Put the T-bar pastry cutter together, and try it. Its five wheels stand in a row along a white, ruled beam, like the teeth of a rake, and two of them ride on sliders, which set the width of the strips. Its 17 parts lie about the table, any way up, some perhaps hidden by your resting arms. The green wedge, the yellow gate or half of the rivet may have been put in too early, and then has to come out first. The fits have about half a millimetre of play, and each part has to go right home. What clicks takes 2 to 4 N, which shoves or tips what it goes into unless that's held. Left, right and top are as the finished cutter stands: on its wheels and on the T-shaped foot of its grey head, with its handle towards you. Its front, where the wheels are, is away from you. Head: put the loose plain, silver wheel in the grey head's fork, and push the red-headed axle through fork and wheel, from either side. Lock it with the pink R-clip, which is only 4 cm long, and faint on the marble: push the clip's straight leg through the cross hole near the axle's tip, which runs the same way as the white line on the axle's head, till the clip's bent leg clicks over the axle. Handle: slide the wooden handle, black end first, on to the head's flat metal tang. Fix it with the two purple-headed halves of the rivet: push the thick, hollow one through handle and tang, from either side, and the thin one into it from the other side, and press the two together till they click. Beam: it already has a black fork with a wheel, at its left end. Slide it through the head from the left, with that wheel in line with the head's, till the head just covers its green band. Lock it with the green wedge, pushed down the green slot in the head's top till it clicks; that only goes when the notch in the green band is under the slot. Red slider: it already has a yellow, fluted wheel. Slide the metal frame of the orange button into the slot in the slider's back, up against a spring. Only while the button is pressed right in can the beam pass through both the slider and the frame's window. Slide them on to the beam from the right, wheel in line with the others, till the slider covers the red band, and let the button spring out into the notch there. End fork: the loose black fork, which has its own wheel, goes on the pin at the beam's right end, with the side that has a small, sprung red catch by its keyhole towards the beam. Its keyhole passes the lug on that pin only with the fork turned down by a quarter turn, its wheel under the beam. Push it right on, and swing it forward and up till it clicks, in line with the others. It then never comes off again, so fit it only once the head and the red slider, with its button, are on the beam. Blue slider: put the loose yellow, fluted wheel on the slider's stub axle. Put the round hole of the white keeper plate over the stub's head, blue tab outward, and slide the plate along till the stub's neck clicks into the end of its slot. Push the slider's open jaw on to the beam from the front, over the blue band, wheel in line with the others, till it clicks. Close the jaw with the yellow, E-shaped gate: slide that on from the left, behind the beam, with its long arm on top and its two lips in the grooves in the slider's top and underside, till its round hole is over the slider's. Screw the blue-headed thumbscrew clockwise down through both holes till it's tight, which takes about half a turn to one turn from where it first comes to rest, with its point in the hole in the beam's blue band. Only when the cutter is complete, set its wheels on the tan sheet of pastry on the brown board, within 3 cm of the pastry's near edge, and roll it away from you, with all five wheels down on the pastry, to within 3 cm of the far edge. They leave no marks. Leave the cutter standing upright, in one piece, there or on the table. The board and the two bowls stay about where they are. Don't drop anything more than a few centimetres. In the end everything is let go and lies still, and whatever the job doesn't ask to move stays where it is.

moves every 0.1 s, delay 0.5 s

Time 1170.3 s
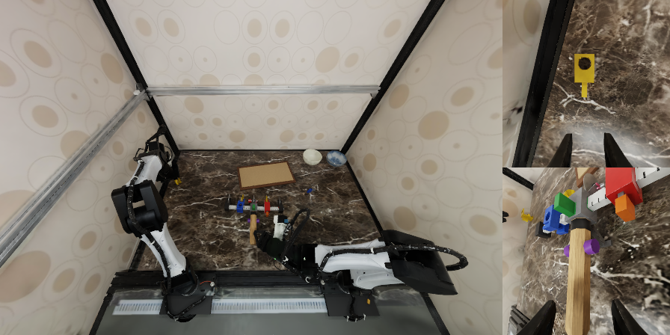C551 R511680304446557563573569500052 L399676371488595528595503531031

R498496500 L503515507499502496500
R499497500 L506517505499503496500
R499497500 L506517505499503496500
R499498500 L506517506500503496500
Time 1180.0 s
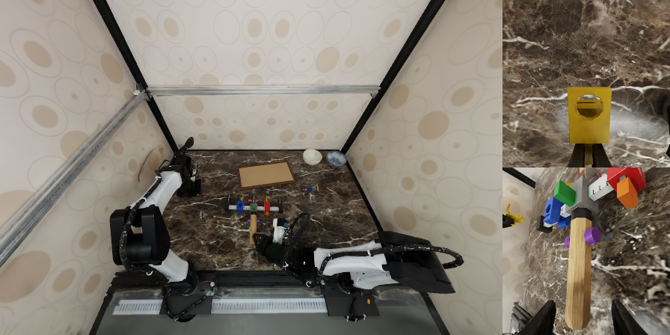C551 R510681301445555562571570501052 L437674346498597523599499513007

R499502501 L527501467495499502494
R499502501 L526502467495499502494
L525502468495499503494
L521502471496498503494
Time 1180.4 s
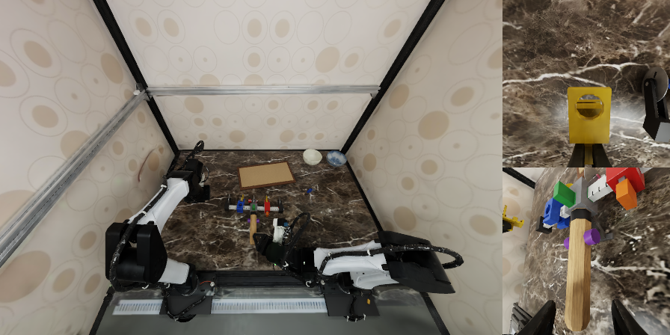C551 R510682302445555563572570501052 L448672338500597522600498508007

L517503474496497504494
L512504478496497504494
L507504484496496504494
L504505486497497504494
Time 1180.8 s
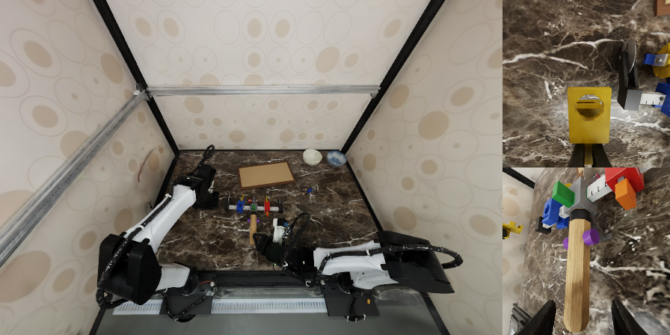C551 R510682302445556563572570501052 L459670329502598521600498504007

L502504488498497504494
L502503489498498504494
L501504490498498504494
L500505491498498504494
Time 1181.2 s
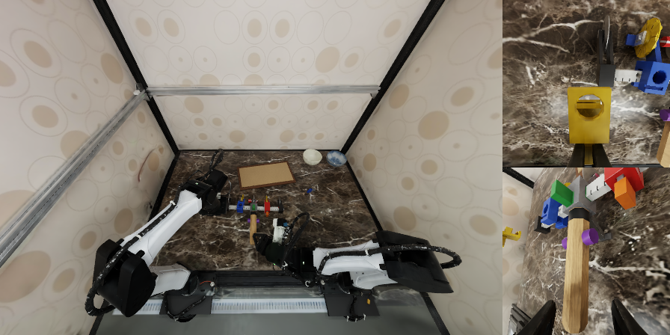C551 R510682302446556563572570501052 L467669323502598519600498502007

L501504491498498504494
L501504491498498504494
L499504493498498504494
L496504496499498504494
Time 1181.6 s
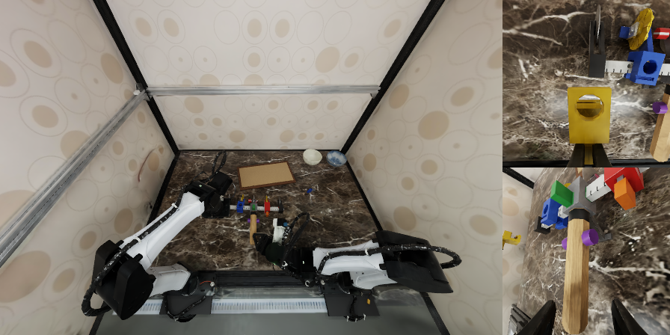C551 R510682302446556563572569501052 L470669320502598519600498502007

L494504498499498504494
L495504498499499504494
L495504498499499504494
L495504498499499504494
